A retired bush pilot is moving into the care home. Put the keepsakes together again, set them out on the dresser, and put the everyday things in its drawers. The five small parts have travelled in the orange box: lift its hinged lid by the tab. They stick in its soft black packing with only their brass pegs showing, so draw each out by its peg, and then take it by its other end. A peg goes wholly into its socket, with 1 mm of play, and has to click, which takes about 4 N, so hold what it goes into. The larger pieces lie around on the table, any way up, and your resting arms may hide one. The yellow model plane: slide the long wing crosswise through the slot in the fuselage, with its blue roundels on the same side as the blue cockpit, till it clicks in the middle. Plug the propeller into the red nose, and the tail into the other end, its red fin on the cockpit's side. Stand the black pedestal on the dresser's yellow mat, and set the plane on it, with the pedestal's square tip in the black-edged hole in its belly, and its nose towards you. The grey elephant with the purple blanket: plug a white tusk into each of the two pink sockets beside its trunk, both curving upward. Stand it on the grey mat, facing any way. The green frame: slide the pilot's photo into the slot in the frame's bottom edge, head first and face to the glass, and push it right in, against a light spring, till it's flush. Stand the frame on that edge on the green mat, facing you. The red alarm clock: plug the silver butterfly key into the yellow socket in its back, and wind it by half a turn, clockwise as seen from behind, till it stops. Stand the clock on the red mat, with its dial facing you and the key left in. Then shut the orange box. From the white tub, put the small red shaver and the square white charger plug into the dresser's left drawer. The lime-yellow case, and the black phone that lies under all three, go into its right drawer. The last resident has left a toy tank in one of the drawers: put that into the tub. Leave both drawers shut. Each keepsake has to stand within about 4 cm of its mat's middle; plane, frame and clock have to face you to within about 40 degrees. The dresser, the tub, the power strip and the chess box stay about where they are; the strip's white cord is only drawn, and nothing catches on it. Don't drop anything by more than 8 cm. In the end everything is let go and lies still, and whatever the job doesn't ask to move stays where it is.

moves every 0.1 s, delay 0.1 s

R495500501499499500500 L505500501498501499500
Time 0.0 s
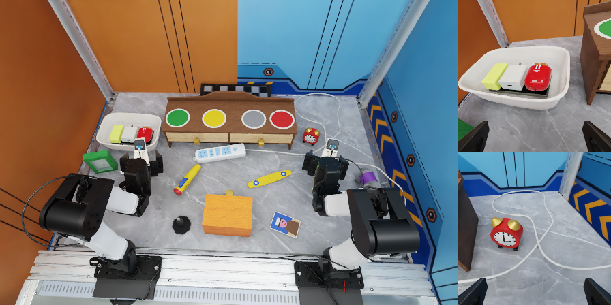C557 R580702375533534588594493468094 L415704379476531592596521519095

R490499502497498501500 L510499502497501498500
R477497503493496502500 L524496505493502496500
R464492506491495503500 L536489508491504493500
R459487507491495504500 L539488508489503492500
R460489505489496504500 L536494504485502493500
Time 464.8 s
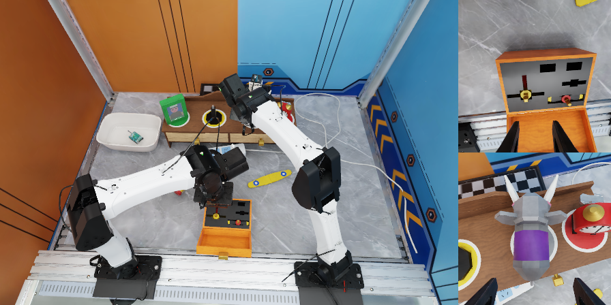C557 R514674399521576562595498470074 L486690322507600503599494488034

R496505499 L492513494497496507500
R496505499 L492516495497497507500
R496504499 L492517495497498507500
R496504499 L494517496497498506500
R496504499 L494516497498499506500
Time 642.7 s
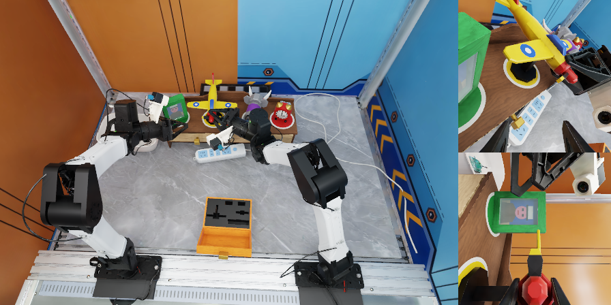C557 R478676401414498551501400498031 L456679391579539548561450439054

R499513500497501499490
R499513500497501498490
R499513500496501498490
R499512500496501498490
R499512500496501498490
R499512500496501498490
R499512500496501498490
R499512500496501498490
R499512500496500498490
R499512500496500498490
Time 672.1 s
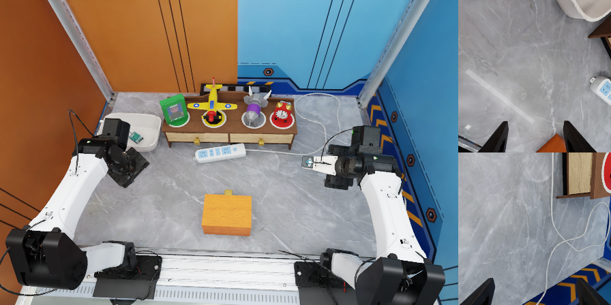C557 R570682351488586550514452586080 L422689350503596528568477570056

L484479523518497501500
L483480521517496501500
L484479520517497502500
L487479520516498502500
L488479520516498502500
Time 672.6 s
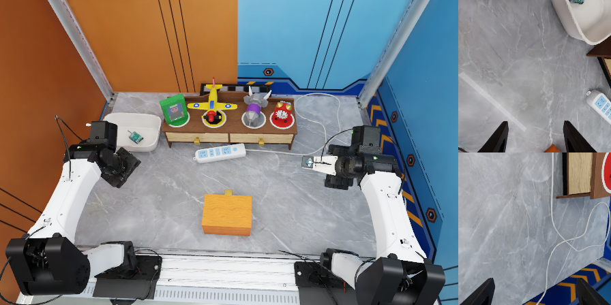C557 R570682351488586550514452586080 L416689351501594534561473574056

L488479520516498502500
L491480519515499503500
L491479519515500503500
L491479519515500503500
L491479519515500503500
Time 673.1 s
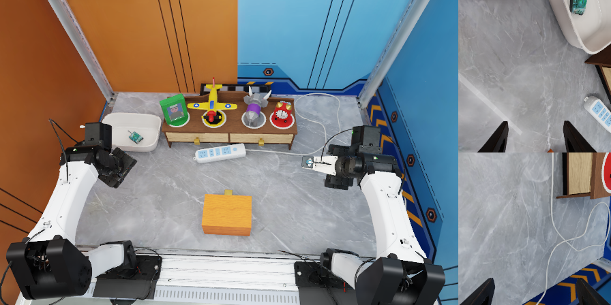C557 R570682351488586550514452586080 L413689352500593537558470576056

L494479518514501503500
L495479518514501503500
L496479518513501503500
L496479518513501503500
L496479518513501504500
L496479518513501504500
L496479518513501503500
L496479518513501503500
L497479518513502503500
L496479518513501503500
L496479518513501503500
L496479518513501503500
L496479518513501503500
L496479518513501503500
L496481517512501503500
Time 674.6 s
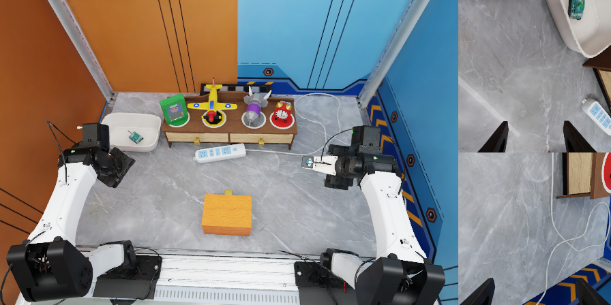C557 R570682351488586550514452586080 L412688353500592540557468575056

L497484514510501503500
L498489511506501502500
L498492508504501501500
L498493507504501501500
L498493507504500501500
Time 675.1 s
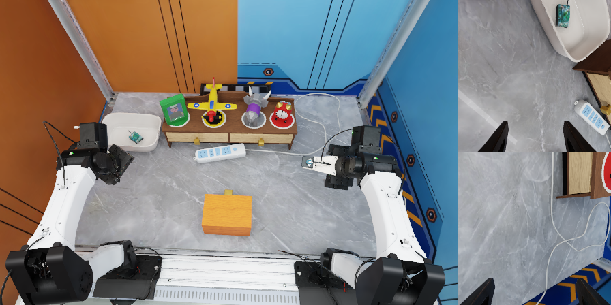C557 R570682351488586550514452586080 L411685355499589545559464572056

L499493507504500501500
L499493507503500501500
L499493506503500501500
L499493506503500501500
L500493506503500501500
L499493506503500501500
L499493506503500501500
L499493506503500501500
L499493506503500501500
L499493506503500501500
L499493506503500501500
L500495506
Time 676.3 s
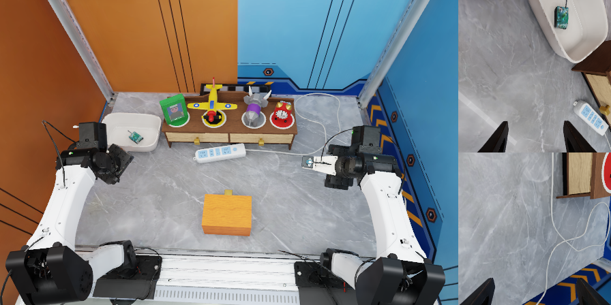C557 R570682351488586550514452586080 L411684355499589546559463572056

L500497504
hold
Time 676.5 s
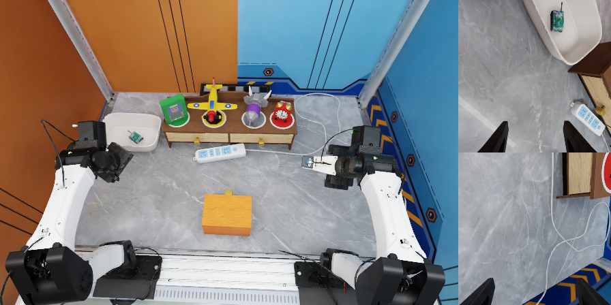C557 R570682351488586550514452586080 L411683356499588548559462571056

done
